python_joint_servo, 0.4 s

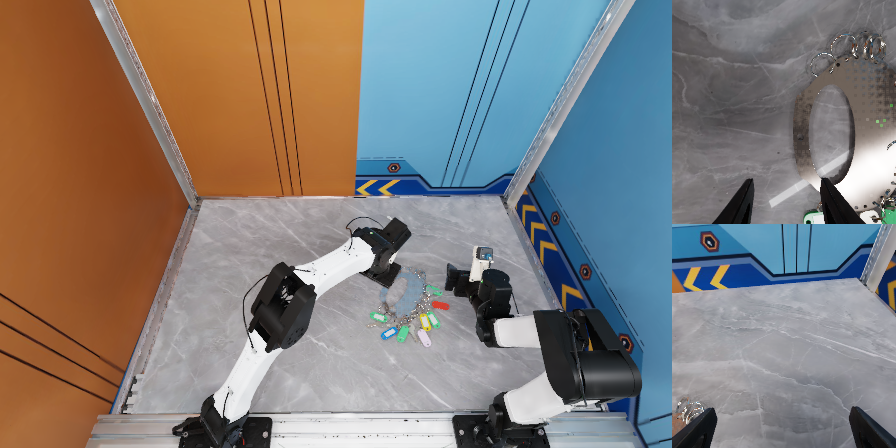R joints 1 89 21 47 5 5, 387 -309 89, 92 -6 -38, -8 -100 -4, 94. L joints -46 132 115 -54 -3 -11, 374 -69 70, 26 -18 -95, -57 -82 0, 48. Camera -129 53 896, 65 0 -76, -1 -100 -1
right.servo_j([0.024, 1.549, 0.364, 0.815, 0.081, 0.083])
right.gripper.move(0.094)
left.servo_j([-0.804, 2.311, 2.010, -0.942, -0.059, -0.195])
left.gripper.move(0.048)

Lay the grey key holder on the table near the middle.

left.servo_j([-0.813, 2.374, 2.051, -0.923, -0.072, -0.233])
